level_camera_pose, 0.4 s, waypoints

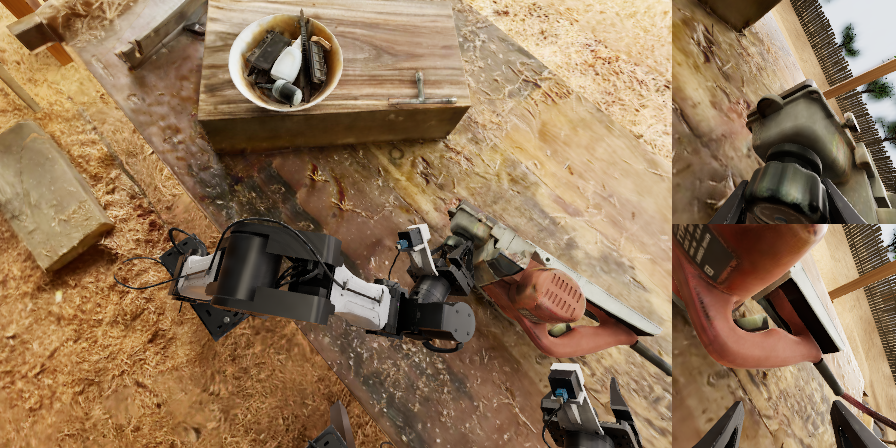R 413 613 -71, 49 48 72, 69 -73 1, 63. L 242 667 162, 58 26 77, 57 -81 -15, 53. Camera 748, 2 95 30, 100 -2 0
R603653232549548572569427501063 L561667290558526577557419485053

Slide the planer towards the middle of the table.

R602656234542533585540409516071 L561665290559528576555418487042
